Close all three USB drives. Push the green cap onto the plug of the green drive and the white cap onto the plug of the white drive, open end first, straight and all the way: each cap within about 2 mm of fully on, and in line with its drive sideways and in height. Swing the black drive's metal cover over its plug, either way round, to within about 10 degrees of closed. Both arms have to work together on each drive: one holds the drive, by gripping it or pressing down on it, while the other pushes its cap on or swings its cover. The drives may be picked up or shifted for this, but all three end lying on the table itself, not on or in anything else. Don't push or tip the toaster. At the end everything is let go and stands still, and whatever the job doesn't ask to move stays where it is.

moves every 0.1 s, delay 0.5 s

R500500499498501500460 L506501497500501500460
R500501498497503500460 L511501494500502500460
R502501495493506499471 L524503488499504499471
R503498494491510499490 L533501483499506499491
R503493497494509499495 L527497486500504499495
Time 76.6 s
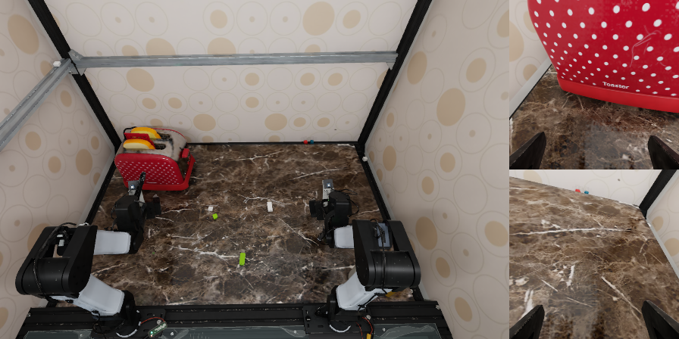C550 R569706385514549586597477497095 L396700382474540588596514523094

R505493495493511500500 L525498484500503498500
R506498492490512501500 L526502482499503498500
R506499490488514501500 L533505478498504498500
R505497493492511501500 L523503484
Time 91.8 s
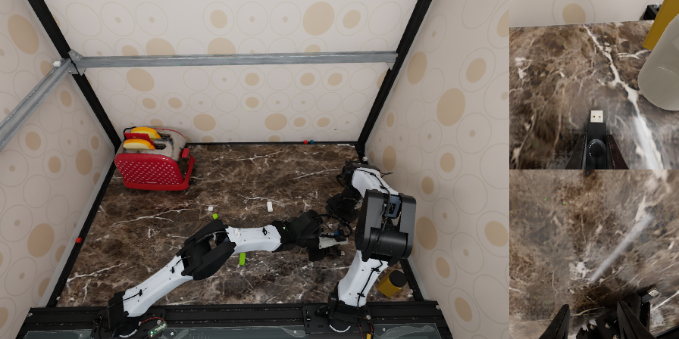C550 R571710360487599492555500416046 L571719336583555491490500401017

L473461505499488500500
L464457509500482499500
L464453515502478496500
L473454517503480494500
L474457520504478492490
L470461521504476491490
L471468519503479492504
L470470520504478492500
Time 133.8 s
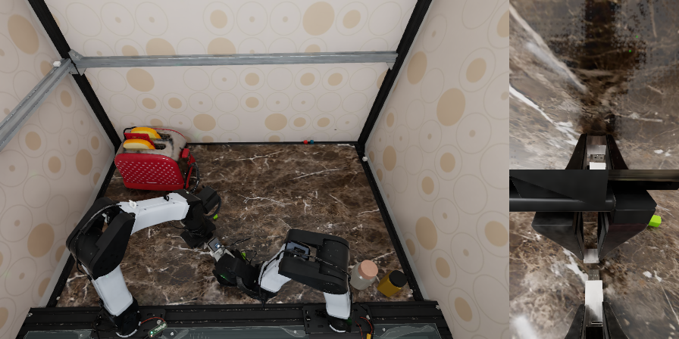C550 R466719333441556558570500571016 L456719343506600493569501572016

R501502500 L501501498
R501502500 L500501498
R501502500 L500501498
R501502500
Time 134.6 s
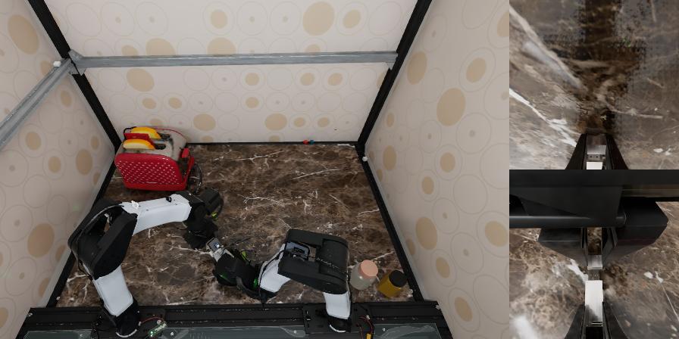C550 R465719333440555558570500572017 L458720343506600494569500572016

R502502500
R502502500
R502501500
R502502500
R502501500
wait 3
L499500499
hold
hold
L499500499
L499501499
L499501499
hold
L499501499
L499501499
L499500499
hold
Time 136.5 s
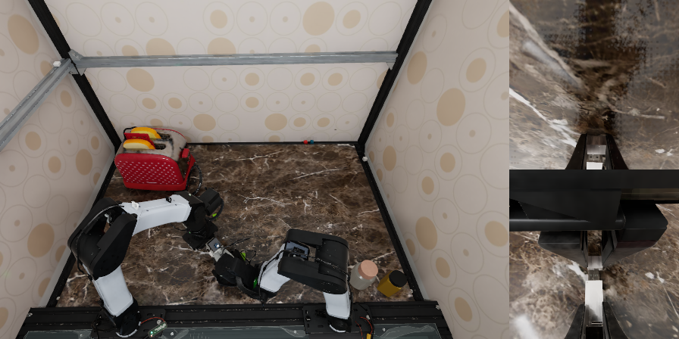C550 R465719333440555558570500572017 L458720343507600494569500572016

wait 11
L499500499
hold
hold
hold
hold
hold
hold
hold
hold
L499500499
L499500498
L500501498
L501501498
L501501498
L502500498
L502500497
L503500497
L503500497
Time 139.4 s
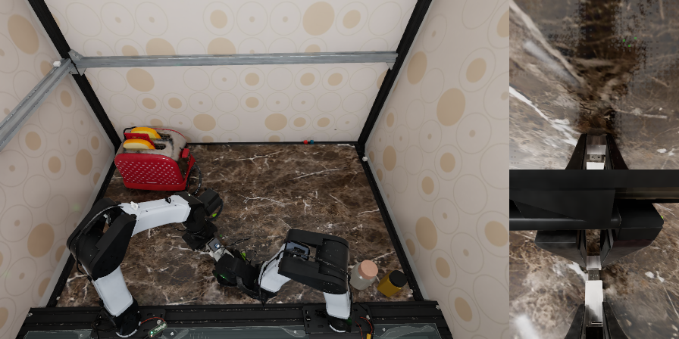C550 R465719333440556558569500572017 L457720342507600494569500572016

L503500497
L503500497
L503500498
L503500499
L502500499
L502500499
L502500499
hold
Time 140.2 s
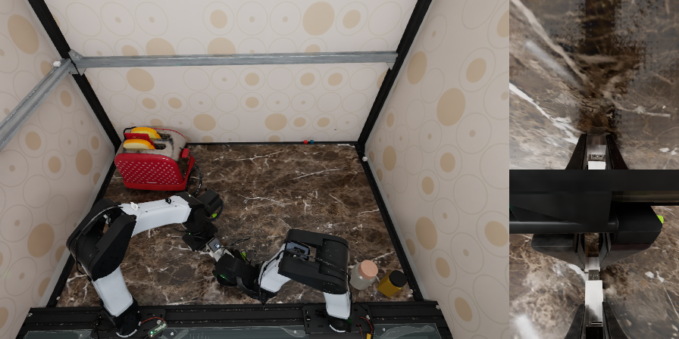C550 R465719333440556558569500572017 L458720341506600494569500572016

hold
hold
L501500500
L500500501
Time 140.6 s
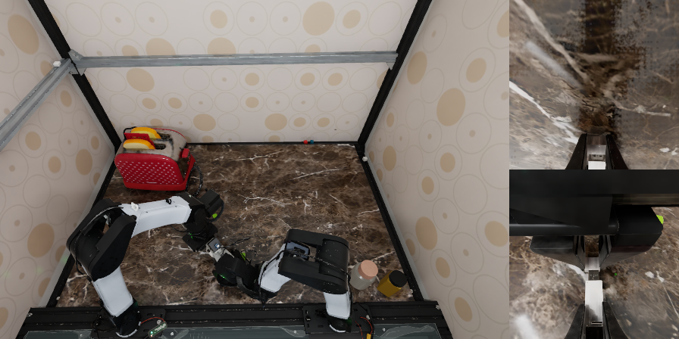C550 R465719333440556558569500572017 L458720341506600494569500572016

L499500502
L497499503
L497499504
L496499505
L496499505
L497499505
L498499504
L498499504
L498499504
L498499504
L498499504
L498499504
L498499503
L499499503
L500499504
L501499504
L501499505
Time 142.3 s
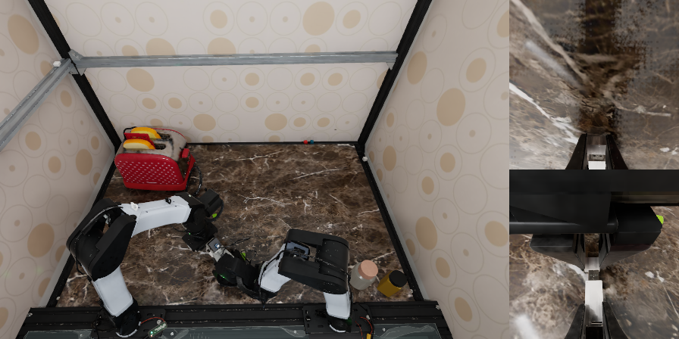C550 R465719333440556558569500572017 L458720341507600493570500572016

L501499505
L502499505
L502499505
L502499504
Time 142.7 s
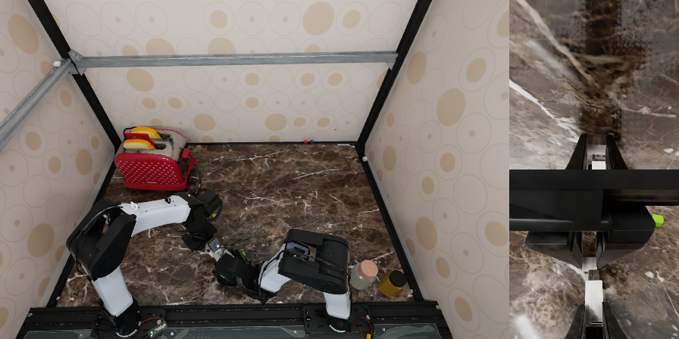C550 R465719333440556557569500572017 L457720341506599492570501572016

R499500500500500500514 L502499504
R499500500500500500507 L502499504
R499499500501500501500 L502499504
R498499499 L502499503
R498499499501499502500 L502499502
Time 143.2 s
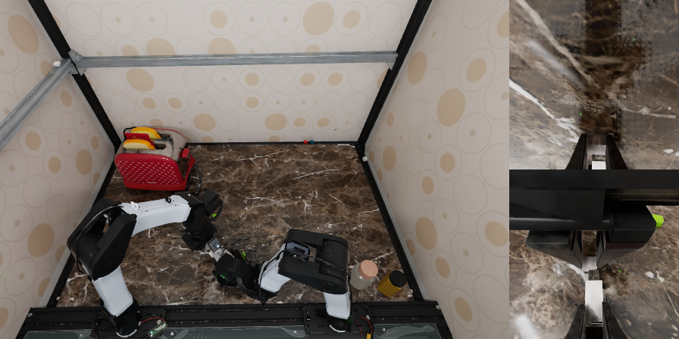C550 R465719333440556557569500572017 L457720341506599492570502572016

R498499499
hold
hold
hold
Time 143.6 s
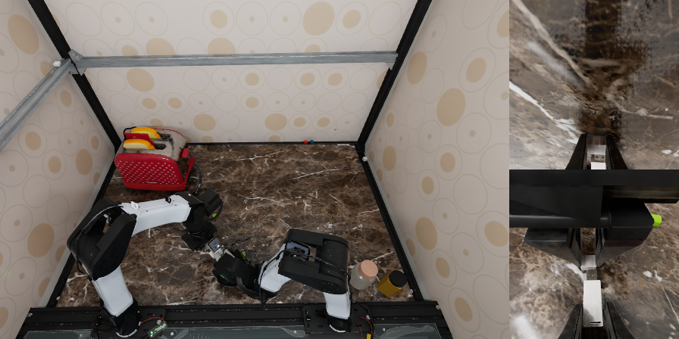C550 R466719333441556558570500572024 L457720342506600493570501572016

hold
R499500499501500500486
R499499499500500500486
R501500501500500500493
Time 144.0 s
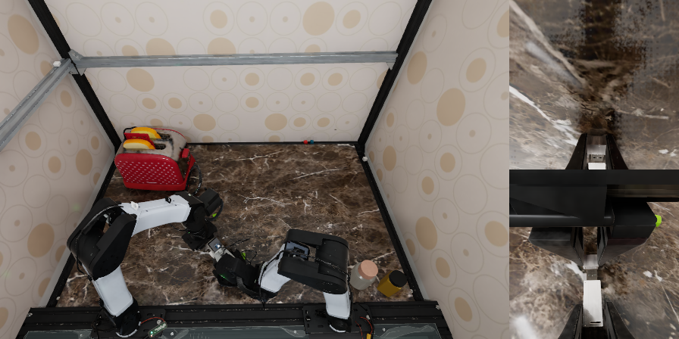C550 R466719333440555558570500572024 L457720342506600494570500572016

R501500501500500500494
R501500501500500500494
R501500501500500500494
R501500501500500500504
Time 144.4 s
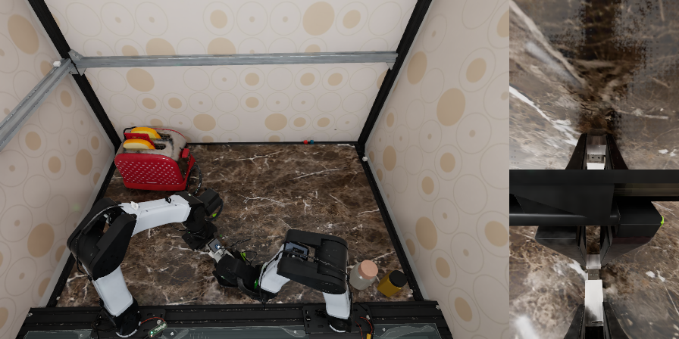C550 R465719332439555558569501572016 L457720342506600494570500572016

hold
hold
hold
hold
R500501500499500499500
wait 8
L500500499
L500501499
L501501498
L501501498
L502502497
L502502496
L502502496
L502502496
L502502496
L502502496
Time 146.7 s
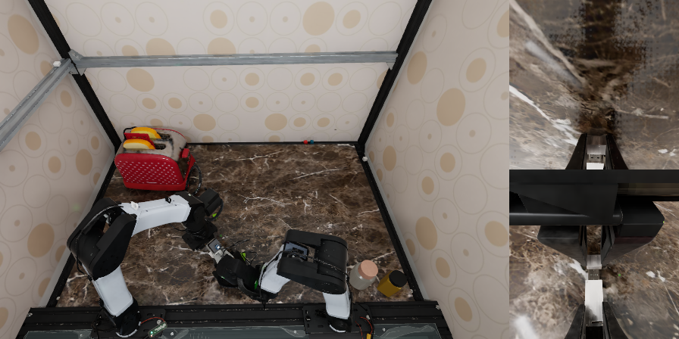C550 R465719332439554558569500572017 L457720342506600493569500572016

L502502496
L502502496
L501502497
L500502497
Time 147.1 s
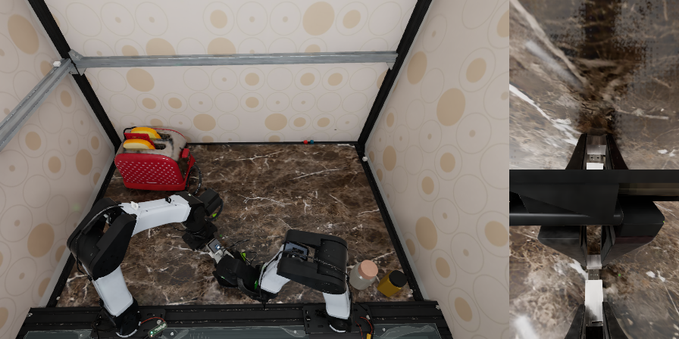C550 R465719332439554558569500572017 L457720342506600493569501573016

L499501497
L499501497
L499501497
L499501497
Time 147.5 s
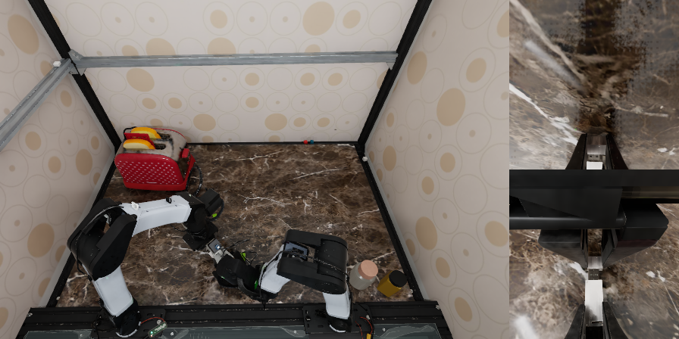C550 R465719332439554558569500572017 L458720342506600494569500572016

L499501497
L499501498
L499501498
L498501498
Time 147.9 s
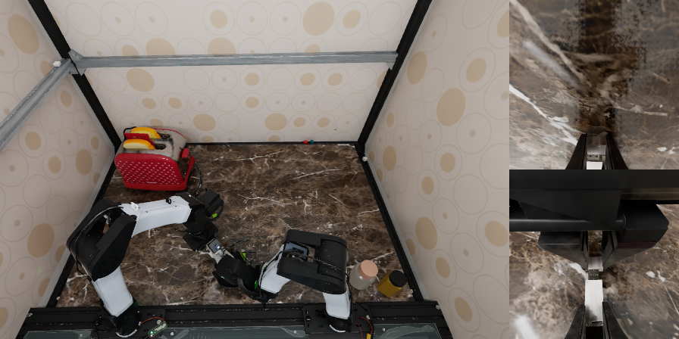C550 R465719332439554558569500572017 L458720342507600494569499572016

L498501498
L498501498
R500499500 L499501498
L499501498
R500498500500500500500 L499501498
R500498500 L500501497
R500498500 L501501496
R500498500 L503501494498500500500
R500498500 L505500493
R500498500 L505501493
R499498500 L507500491497500499500
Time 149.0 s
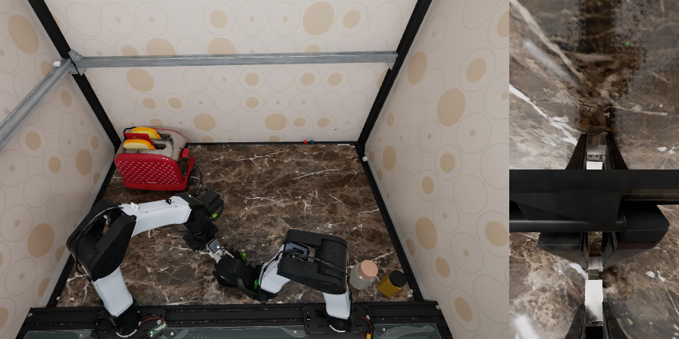C550 R465719332439555558569500572017 L458720342507600495569499572016

R499498501 L509500490497500498500
R499499501 L509500490496501498500
R498499502 L509500489496501497500
R498499502 L509500490495501496500
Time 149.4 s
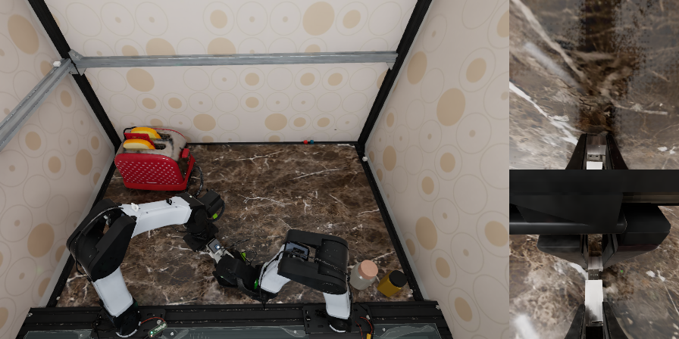C550 R466719332440555557569500573017 L458720342505600496569500572016

R498500502 L509500490495501496500
R498500501 L508500491495501496500
L508500491495501496500
R499500501 L507500491495501496500
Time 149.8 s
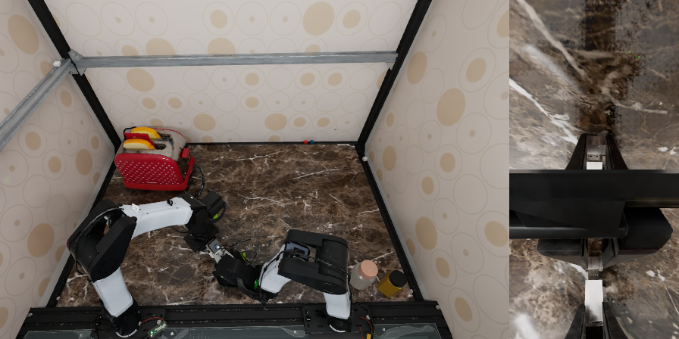C550 R466719332440555557569500573017 L458720342504600497569500572016

L508500491495501496500
L508500491495501496500
L507500491495501496500
L508500491495501496500
L507500492495501496500
L507500492495501496500
L507500492496501496500
L507500492496501496500
L507500492496501496500
L507500492496501496500
L507500492496501496500
L507500492496501496500
L507500492496501496500
L507500493496501497500
R499499501 L506500493496501497500
R499499500 L506500493496501497500
R499498500 L504500495496501497500
R500498500 L502500496496501497500
R500497501 L501500497496501497500
R499497501 L499501499497500497500
R498497502 L499501500497500497500
R498497502 L498501501498500498500
R498497502 L498500501
R498497502 L498500503
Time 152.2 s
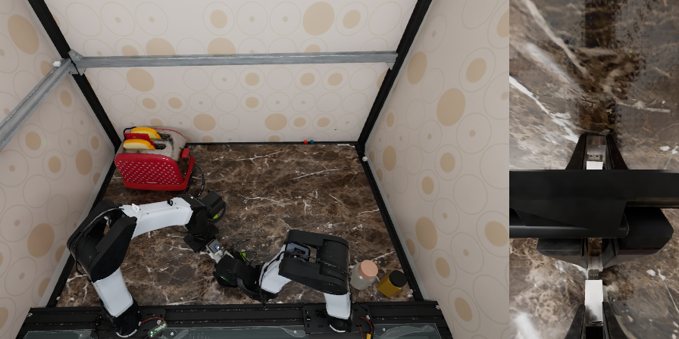C550 R466719332440556557568500573017 L458720341504600496569500572016

R498497502 L497500505
R499498502 L496500507503500502500
R499499502 L499500505503500502500
R499499502 L501500503503500502500
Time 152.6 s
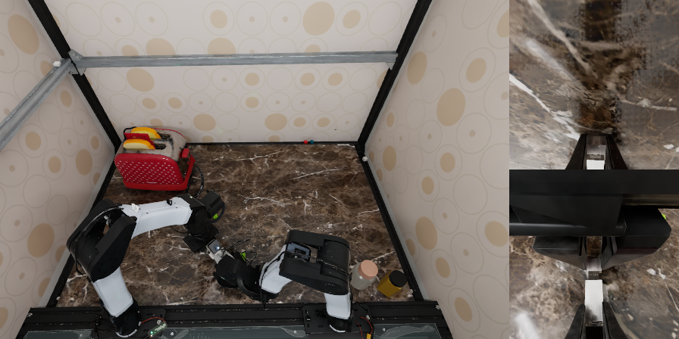C550 R466719331440556557568500573017 L459720339508599491569501572016

R499500503 L503500501503500503500
R498500503 L504500500503500502500
R498500503 L504500501503500502500
R498501503 L504500500
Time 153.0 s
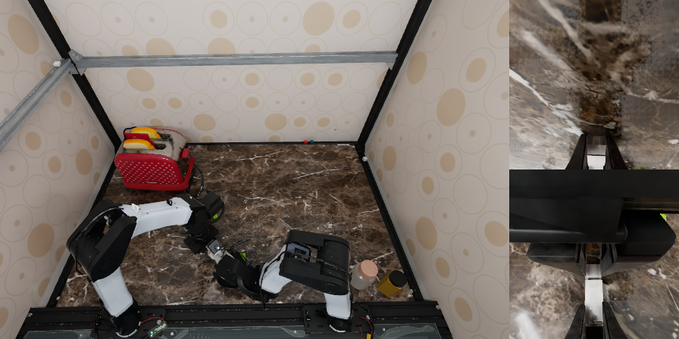C550 R466719331439556557568500573017 L460720338509599490569501572016

R498501503 L505500499
R498501503 L505500500
R498501503 L505500500
R499501502 L504500501
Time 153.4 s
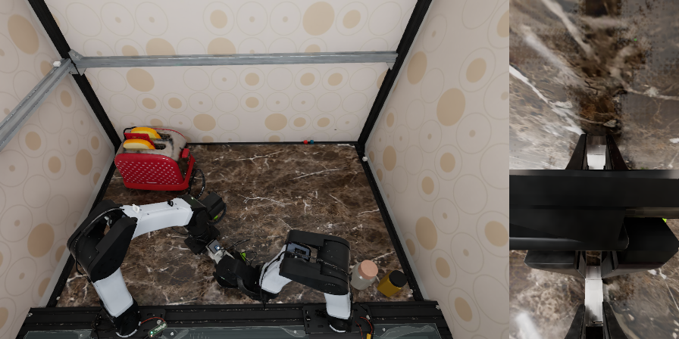C550 R466720331439556557568500573017 L460720338508599491569501572016

R499501502 L503500501
R499502502 L503500502
R499501502 L502500502
R499501502 L502500502
